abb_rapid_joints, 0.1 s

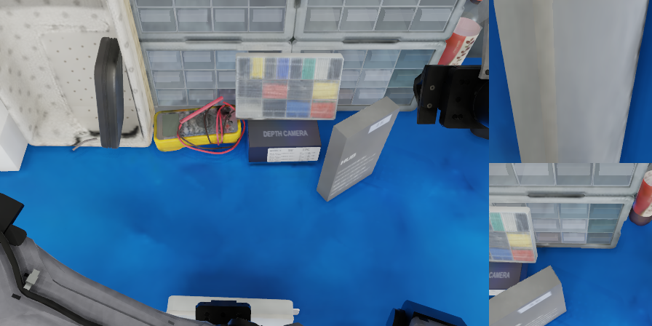R joints -20 51 65 -49 -17 -11, 273 -274 317, 84 1 -55, 0 -100 -1, 92. L joints -106 84 50 -67 -35 -18, 47 24 91, 61 0 -80, -80 3 -61, 36. Camera -126 3 704, 58 -1 -81, -1 -100 1
T_ROB_R: MoveAbsJ [-20.4,50.5,65.4,-49.1,-16.6,-10.7], vmax, fine, tool0;
T_ROB_R: g_MoveTo 92.0;
T_ROB_L: MoveAbsJ [-106.3,84.2,49.5,-66.6,-34.9,-18.1], vmax, fine, tool0;
T_ROB_L: g_MoveTo 36.5;

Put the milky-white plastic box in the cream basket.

T_ROB_L: MoveAbsJ [-104.7,82.5,50.7,-67.9,-36.0,-15.8], vmax, fine, tool0;
T_ROB_L: g_MoveTo 51.8;
